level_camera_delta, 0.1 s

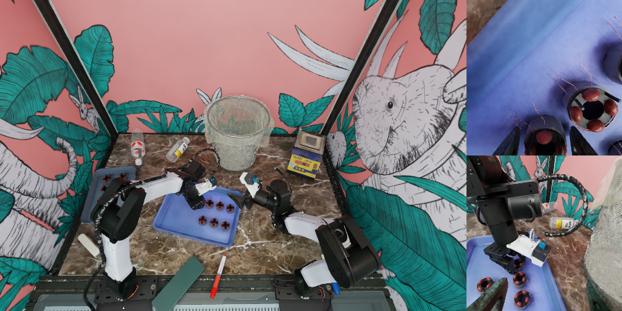R 37 730 443, -84 17 52, 52 -6 85, 80. L -119 882 452, 20 97 13, 57 0 -82, 47. Camera 900, 3 77 63, 100 -4 0

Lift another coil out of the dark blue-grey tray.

R500500500500500500501 L497463500499500500501
